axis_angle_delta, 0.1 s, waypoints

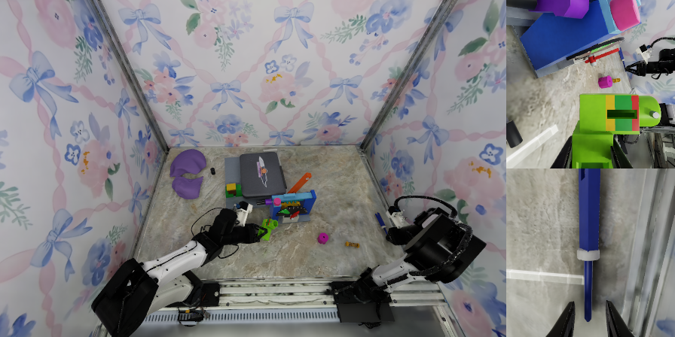R 195 -502 26, 23 2 -97, 8 -100 0, 30. L 192 48 126, 28 -85 -45, -31 -52 80, 30. Camera -116 85 900, 62 -1 -78, -1 -100 0

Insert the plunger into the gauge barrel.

right position: 0.0 0.4 -0.8; rotation: 0.49 -0.50 -0.71 0.5; gripper: 3.1
left position: 0.0 0.0 0.0; rotation: 0.57 0.28 -0.78 0.6; gripper: 1.7
